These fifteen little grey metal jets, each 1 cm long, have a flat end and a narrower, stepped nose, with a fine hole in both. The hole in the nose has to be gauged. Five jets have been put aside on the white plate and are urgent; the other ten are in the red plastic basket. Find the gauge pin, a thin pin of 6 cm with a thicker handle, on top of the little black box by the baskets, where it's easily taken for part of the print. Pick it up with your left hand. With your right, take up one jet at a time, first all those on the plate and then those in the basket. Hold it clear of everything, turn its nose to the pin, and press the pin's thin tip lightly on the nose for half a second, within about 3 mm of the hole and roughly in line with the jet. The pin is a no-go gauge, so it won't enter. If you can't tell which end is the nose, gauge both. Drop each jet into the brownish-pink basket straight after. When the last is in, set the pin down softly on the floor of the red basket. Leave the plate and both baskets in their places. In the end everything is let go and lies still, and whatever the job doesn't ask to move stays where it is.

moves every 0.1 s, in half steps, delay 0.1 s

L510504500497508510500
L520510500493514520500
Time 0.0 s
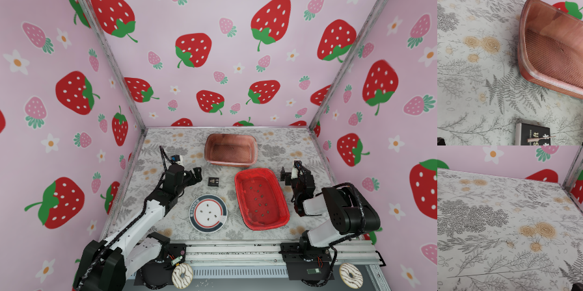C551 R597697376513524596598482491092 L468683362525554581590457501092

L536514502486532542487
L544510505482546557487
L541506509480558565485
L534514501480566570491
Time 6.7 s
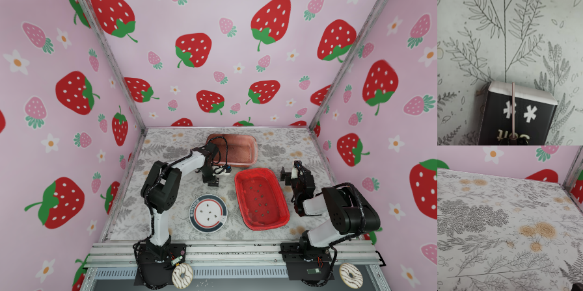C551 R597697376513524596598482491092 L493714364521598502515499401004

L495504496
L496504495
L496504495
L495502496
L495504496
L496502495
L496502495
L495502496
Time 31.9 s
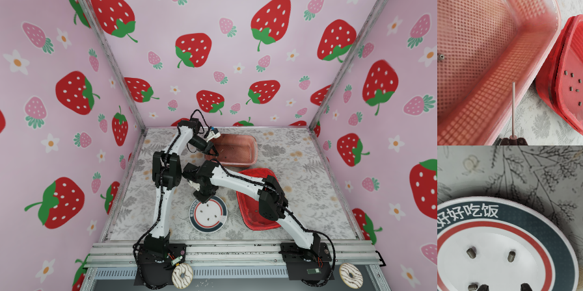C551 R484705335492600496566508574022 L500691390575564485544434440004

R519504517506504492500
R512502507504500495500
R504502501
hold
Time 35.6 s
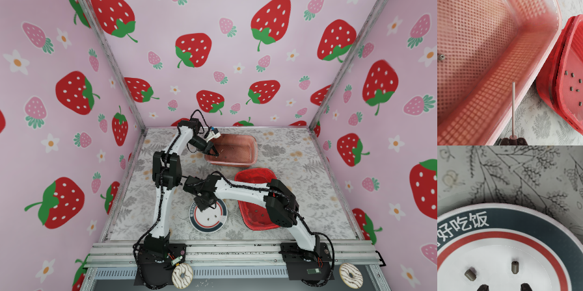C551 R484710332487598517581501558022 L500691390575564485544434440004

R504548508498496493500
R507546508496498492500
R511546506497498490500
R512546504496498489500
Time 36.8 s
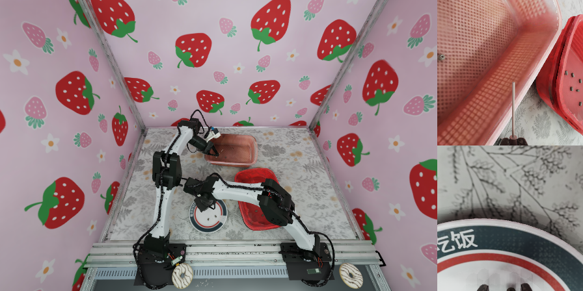C551 R484716334490598516581499559022 L500691390575564485544434440004

hold
R500504497
R500508497498500499500
R501508496
R502508497
R502506497
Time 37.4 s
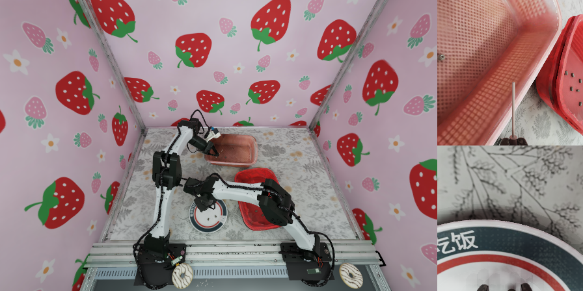C551 R484716334490598516580499559022 L500691390575564485544434440004

R501506496
R501506496498500499484
R501506496498500499484
R501504496498500499493
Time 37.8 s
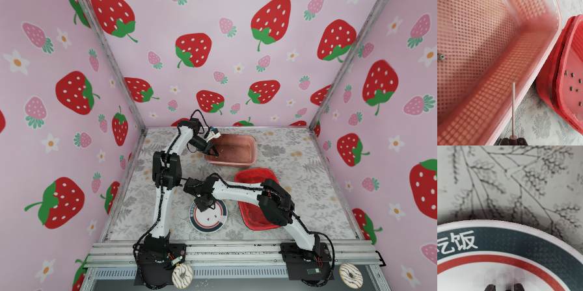C551 R484717334490598516580499559009 L500691390575564485544434440004

R501504498
R501504498
R501504498
R500504497498500499506
R501504498
R501504498
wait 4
R501484498
R501466498
R513434510504510505500
R527400521506520512500
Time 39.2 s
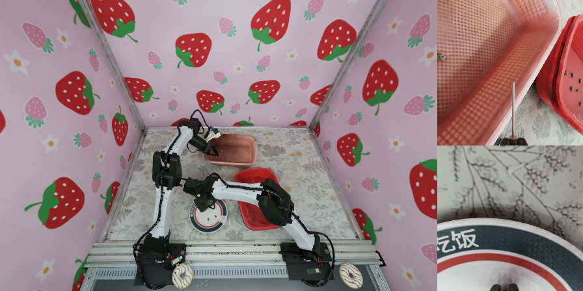C551 R484717333491598515580499559006 L500691390575564485544434440004

R552376557517542528500
R574352591526560542500
R579342631536574552500
R563344661544582558500
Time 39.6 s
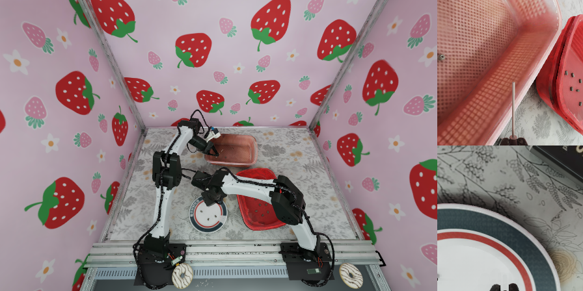C551 R494707339488598518590503544006 L500691390575564485544434440004

R544366684546582558500
R539386693546582558500
R543408698544580554500
R549416703544578554500
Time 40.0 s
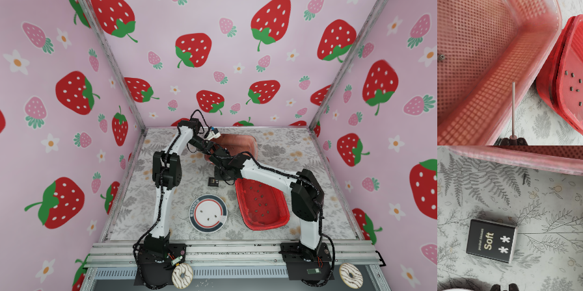C551 R504694365479589540598520506006 L500691390575564485544434440004

R546432691538574549500
R539446680533570545500
R518446645526560542500
R508442614521554541500
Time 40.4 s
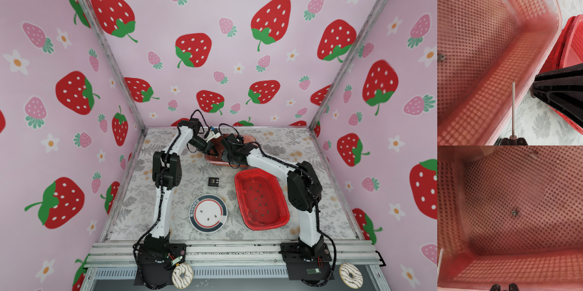C551 R513694392482581556589537474006 L500691390575564485544434440004

R491436571518544539500
R480434543515536536500
R476436522514526528500
R478438516515520524500
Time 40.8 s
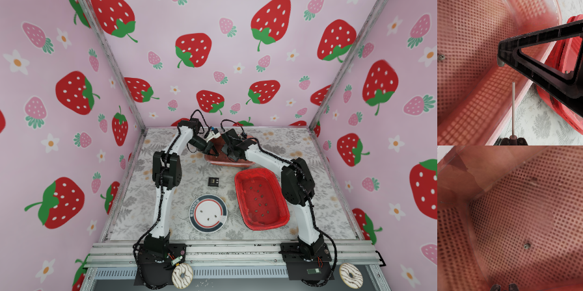C551 R513694401483578560576549458006 L500691390575564485544434440004

R480442510515512516500
R481446508516508512500
R486444512516506509500
R489446514517506508500
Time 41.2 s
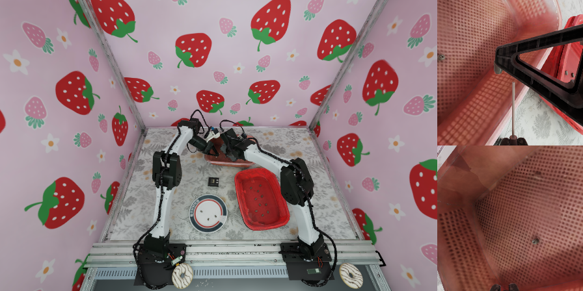C551 R511693401482578560572552454006 L500691390575564485544434440004

R492446517517506508500
R491444516517504508500
R492446514518504506500
R492446514516504505500
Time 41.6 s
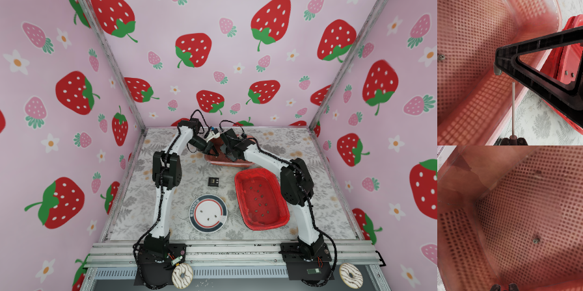C551 R511693401482577561571553454006 L500691390575564485544434440004

R493450512514504505500
R497458510511502506500
R501470506506502505500
R502478501
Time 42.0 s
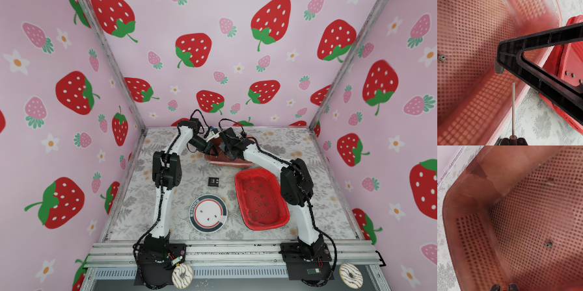C551 R510690402482574565570556456006 L500691390575564485544434440004

R504482498
R504486498
R503494500
hold
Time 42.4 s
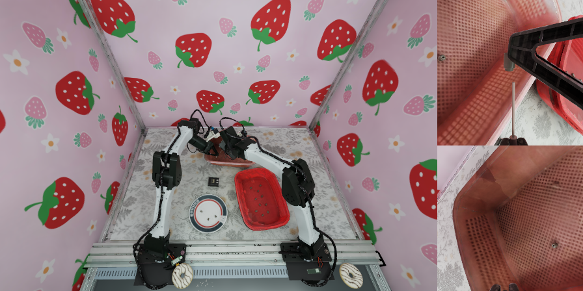C551 R510686403481572566569558457006 L500691390575564485544434440004

R503506500
R501508498
R501506498
R501506498
R501506498
R501506498
R501508498
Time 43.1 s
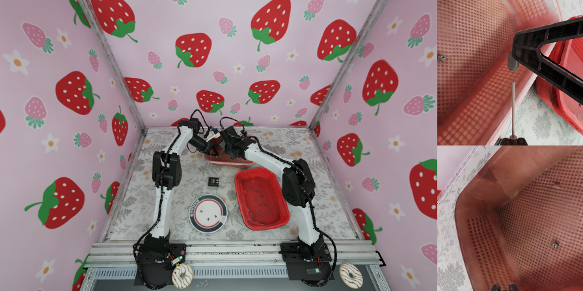C551 R510686402481572566569558457006 L500691390575564485544434440004

R501506498
R500506500
R500506500
R500506500
R500504500 L504502498502502501497
R500504500 L507504500503502502497
R500504500 L506502502
R498504499 L505502504506502502497
R498504499 L505502504
R498504499 L504502505
R500504500 L503502502
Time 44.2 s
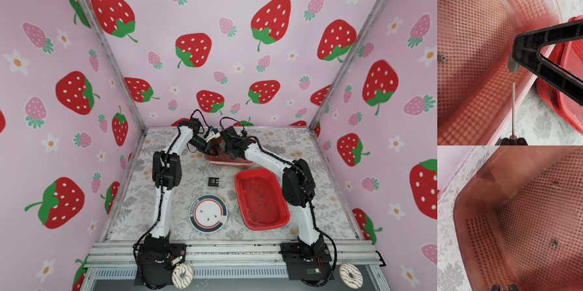C551 R510686402481573566569558456006 L500691390575564485544434439004

R500504500 L503504502
R500504500 L502502501
R500504500 L500502500
R498504499
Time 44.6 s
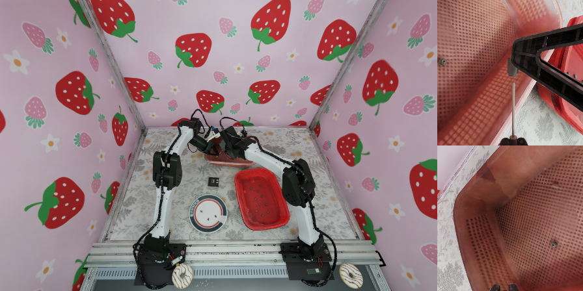C551 R510686402481573566569558456006 L501691391575565486544435438004

R498504499
R498504499
hold
L500496500
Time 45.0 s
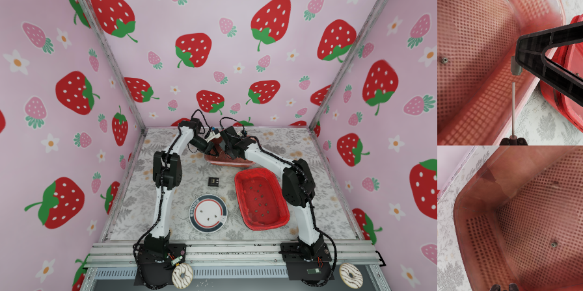C551 R510686402481573566569558456006 L500692390575565486544436438004

L500494500
L500494500
L500494500
L500494500
L500496500
L500496500
L500496500
L500496500
L500496500
L500496500
L500496500
L500496500
L500496500
L500496500
L500494500500500497497
L500490500498498496497
L500490500
L500490500
L503490500
L503490500
L503490500
L503490500
L503490500
L503490500
L503492500
L503492500
L502494501
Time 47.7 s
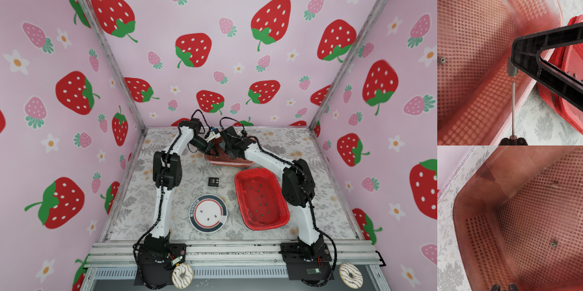C551 R510686402481573566569558456006 L501691390575564485544434439004

hold
hold
hold
hold
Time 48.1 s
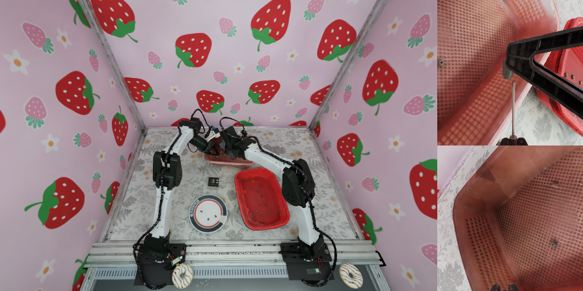C551 R510687402481573566569558456006 L501690390576564486544434438004

hold
L499504502
L499506504503502502497
L501506506
L502508507506502502497
L501512508506502502497
L503516510506502502497
L503516510506502502497
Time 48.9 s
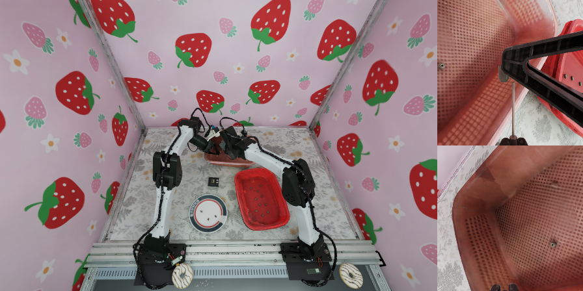C551 R510687402481573566569558456006 L501689391576564486543435438004

L501516508506502502497
L500516507
L500516507
L501516506
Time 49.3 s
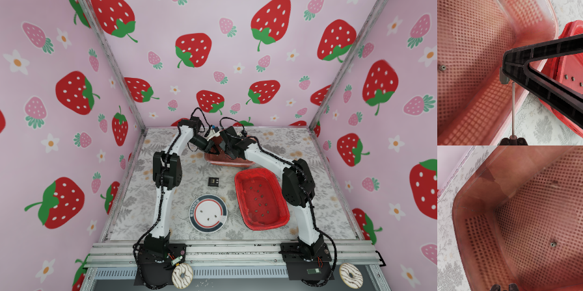C551 R510687402481573566569558456006 L501689391576564487543436437004

L501516506
L498516506
L499516504
L499514504
L499514502
L499512502
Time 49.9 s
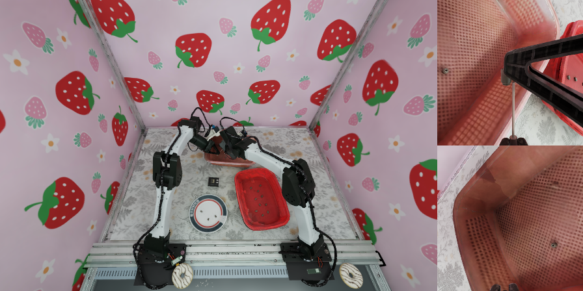C551 R510686402481573566569558456006 L501690392576564488543437435004

L498512499
L500510497
L500510497
L500508497
L500508497
L500508497
L498508499
L500508497
L500506497
L498506499
L498506499
L498506499
L500504500
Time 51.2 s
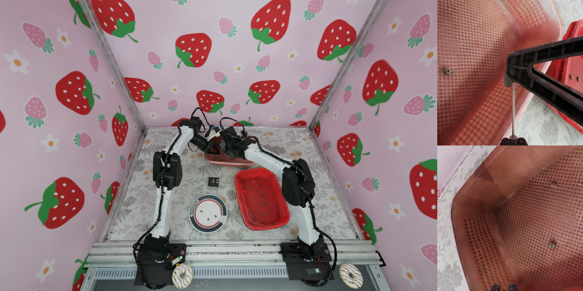C551 R510687402481573566569557456006 L501690392576564488543438434004

R500496500
R500496500
R499496502
R499496502
R499494502
R499494502 L496498499
R499496502 L492494497
R499494502 L488494493
R499494502 L484494488
R499494502 L485496484
R498488506 L484494485
R497478510509500504500 L486486489499498504497
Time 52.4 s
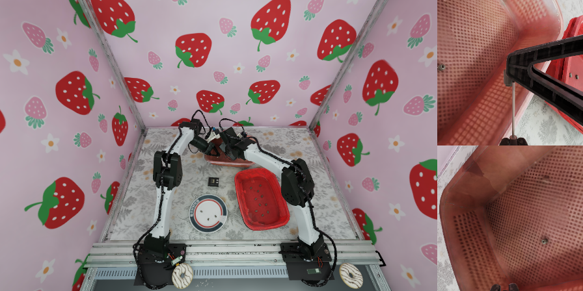C551 R511690401482576563571554455006 L502693391576563486542435436004

R498474513511502506500 L486482495494496505497
R498474513511502506500 L485482494491496506497
R499476512509502504500 L486484492492496504497
R505486504 L489488492493498502497
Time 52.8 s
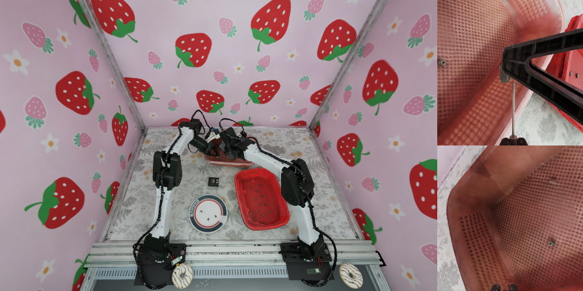C551 R509688403480573566569558457006 L501693390575564485543435438004

R509496494 L492484497
R510502490496500495500 L494482498
R508504489495500496500 L494480501
R507508490494500495500 L495478504
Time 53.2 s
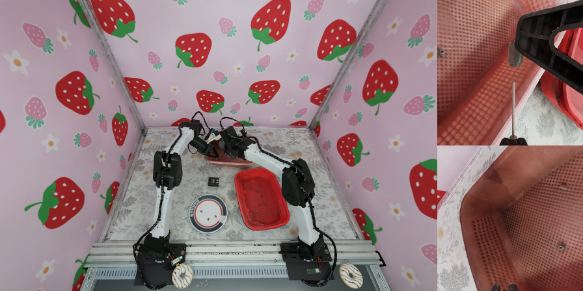C551 R509686404479571568568560458006 L500694389574565483545434440004

R507514490494498495500 L496476505
R505514494494498495500 L496478505
R502510497 L499484502
R500508497 L501490498
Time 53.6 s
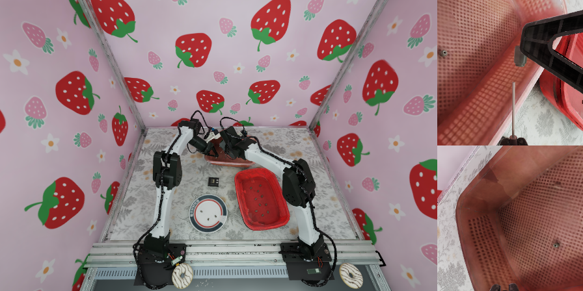C551 R510686402481572566569558457006 L499692390574565484545434440004

R496504499 L504490498
R496504499 L504490498
R496502502 L504490498
R496502502 L504492498
R496502502 L504492498
R496502502 L504492498
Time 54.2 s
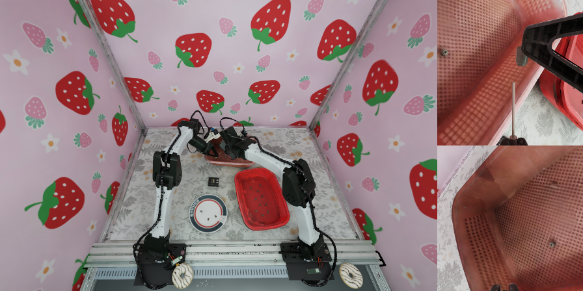C551 R510687402481573566570557457006 L499692390574565484545434440004

R496502502 L501492498
R496502502 L501494498
L501494498
L500496500
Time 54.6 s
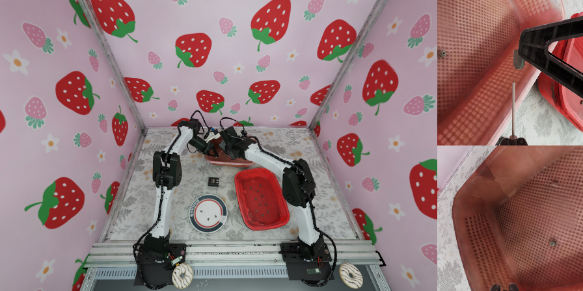C551 R510686402480573566570557457006 L500692390575565484545434440004

L500496500
R499504502 L500496500
R500506500
R500506500
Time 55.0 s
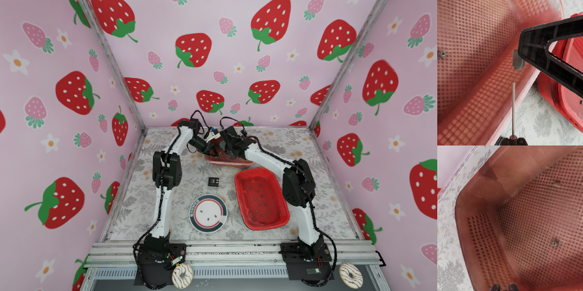C551 R510686402480573566569558457006 L500692390575565484545434440004

R500506500
R500506500
R500506500
R500506500 L503500500501500498497
R500506500 L506498502
R500506500 L506498505502500497497
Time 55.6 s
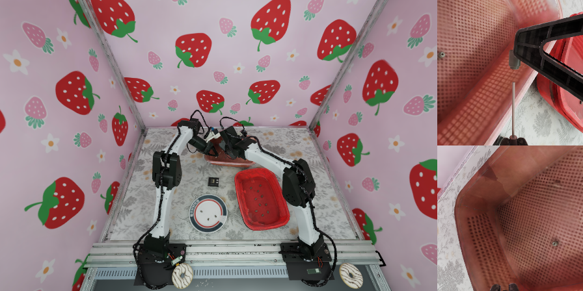C551 R510686402480573566569558457006 L500691389575564484544434440004

L507496508505500496497
L507496508
L505498506
L505498504
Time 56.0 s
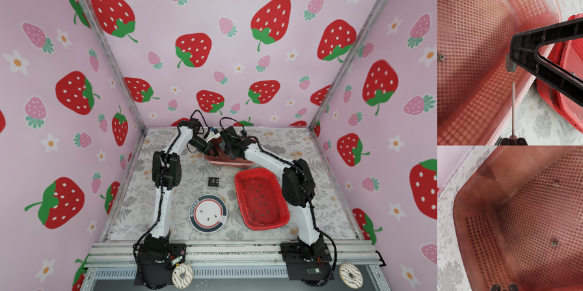C551 R510687402480573566570558457006 L500691390576564485544434439004

L503498502
L503498502
L503498502
hold
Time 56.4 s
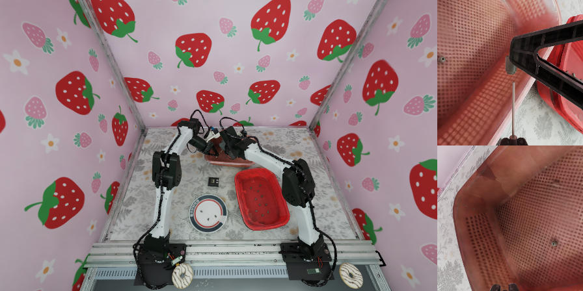C551 R510687402480573566570558457006 L500691390576564485543434438004

hold
hold
hold
hold
L499502502
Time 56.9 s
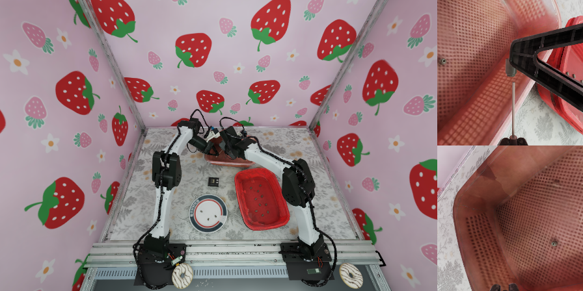C551 R510687402480573566570558457006 L500691390576564486543435438004

L500504503502500501497
L502502504503502502497
L504502505506502502497
L506502509507502500497
L506502512509502502497
L506502509509502502497
L504502508506502502497
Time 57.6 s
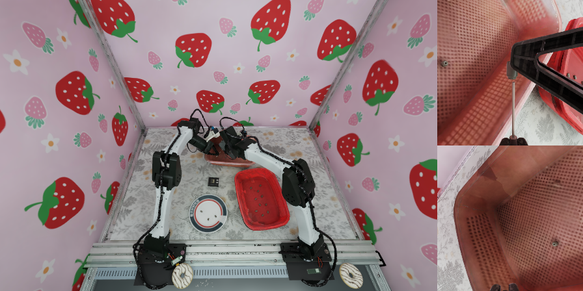C551 R510686402480573566569558457006 L500691391576563487543435437004

L504504505
L505504504
L505504504
L504504505
L504504505
L502504504
L502504504
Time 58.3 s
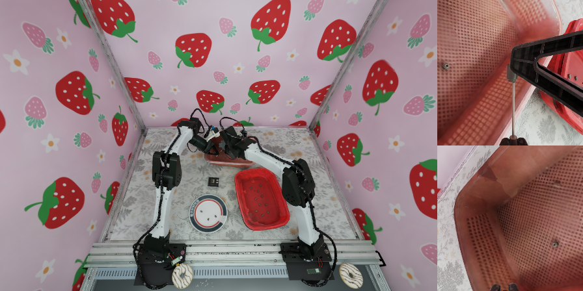C551 R510686402480572566569558457006 L501691391576564488543436436004

L502506501
L500504503
L500506503
L499504502
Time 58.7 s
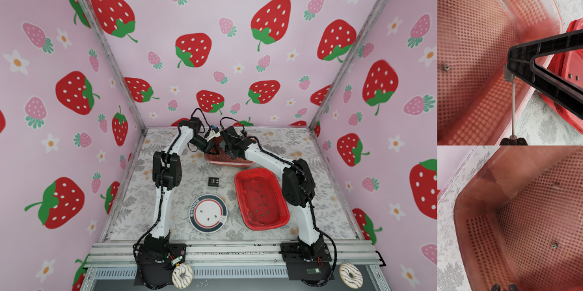C551 R510686403481572566569558457006 L501690392575564488543437436004

L499506502
L500506500
L500506500
L500506500
L500506500
L500506500
L500506500
L500506500
L500506500
L500506500
L500506500
L500506500
L499504502
hold
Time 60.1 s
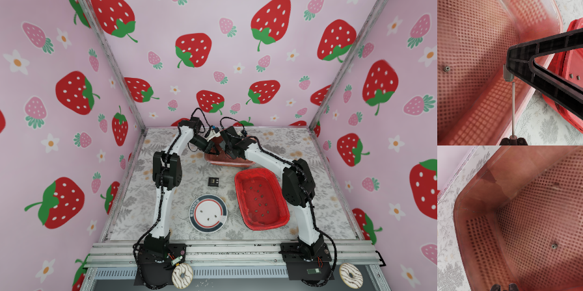C551 R510687403481573566569558457005 L501691392575565488543438435004

hold
hold
R497496500
R499496502
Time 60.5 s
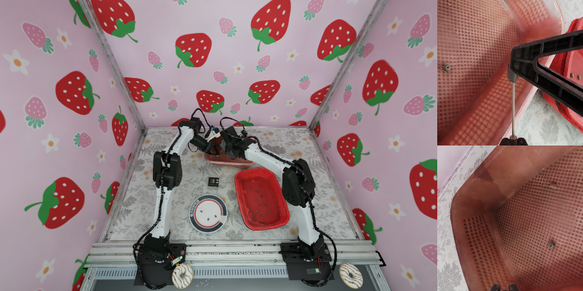C551 R511687402481573565570557456006 L501691392575565487543437435004

R499496502 L495498494496498499497
R499496502 L490498487492498501497
R499496502 L489500484489498502497
R499496502 L487500480486498502497
R499496502 L489500482489498502497
R499496502 L489498482489498502497
R500494503 L489498484489498502497
R502496504 L489498484489498502497
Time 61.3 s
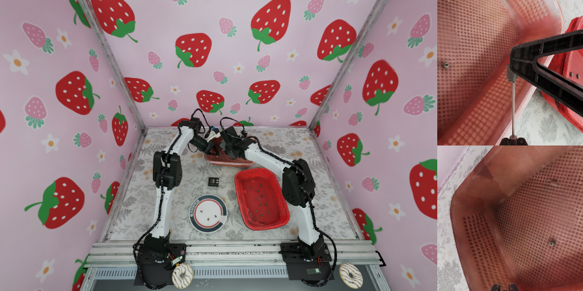C551 R510687402480574565570557456006 L501691391575565487543437436004

R500496503 L489498484490498500497
R500496503 L491498486492498501497
R500496503 L491498488492498501497
R500496503 L494496491
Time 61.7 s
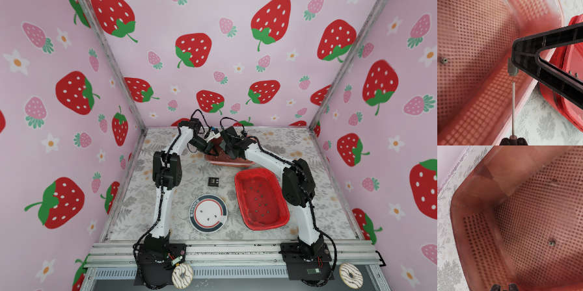C551 R510687402480574565570557456006 L500692390575565485544435438004

R500496503 L498494493
R500496503 L500494497
R500496503 L501494498
R500496503 L500494500
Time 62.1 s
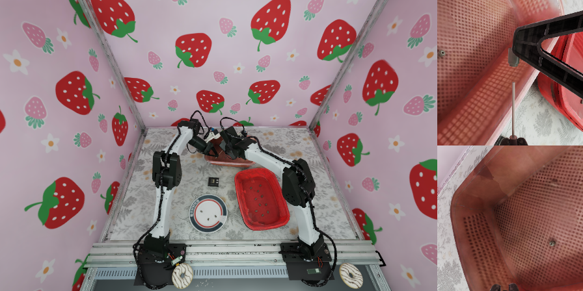C551 R510687402480573565570557457006 L499692389575565484544434440004

R500496503 L500494500
L500496500
L500494500
L500496500
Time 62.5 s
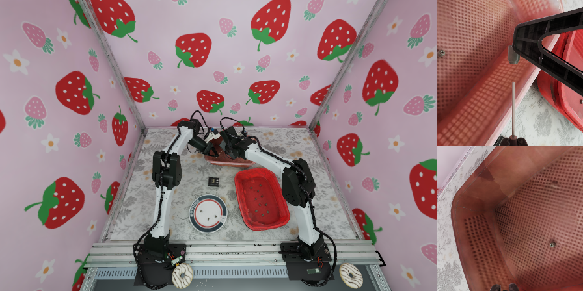C551 R510687402481573565569557457006 L499692389575565484545434440004

L500494500
L500496500
L502494501
L500494503
L500492503
